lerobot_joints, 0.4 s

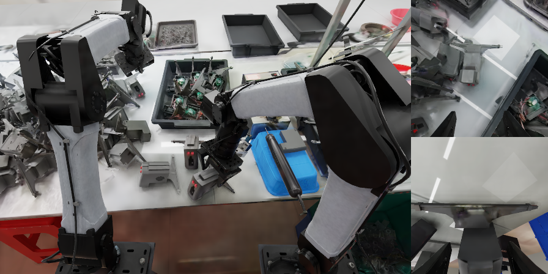R joints 34 103 63 -52 -20 85, 212 -15 46, -22 26 -94, -78 -63 1, 66. L joints -3 127 116 -47 -18 -40, 560 250 159, 53 28 -80, 62 -77 14, 56. Camera -73 -6 569, 63 2 -78, 2 -100 -1
{"right_j1.pos": 34.4, "right_j2.pos": 103.1, "right_j3.pos": 62.9, "right_j4.pos": -52.1, "right_j5.pos": -19.7, "right_j6.pos": 85.0, "right_grip.pos": 70, "left_j1.pos": -3.1, "left_j2.pos": 127.1, "left_j3.pos": 116.0, "left_j4.pos": -46.6, "left_j5.pos": -17.7, "left_j6.pos": -39.7, "left_grip.pos": 59}

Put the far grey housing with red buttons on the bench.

{"right_j1.pos": 32.7, "right_j2.pos": 95.0, "right_j3.pos": 61.9, "right_j4.pos": -53.8, "right_j5.pos": -19.7, "right_j6.pos": 83.0, "right_grip.pos": 71, "left_j1.pos": -1.0, "left_j2.pos": 130.7, "left_j3.pos": 117.2, "left_j4.pos": -45.8, "left_j5.pos": -18.2, "left_j6.pos": -38.7, "left_grip.pos": 58}
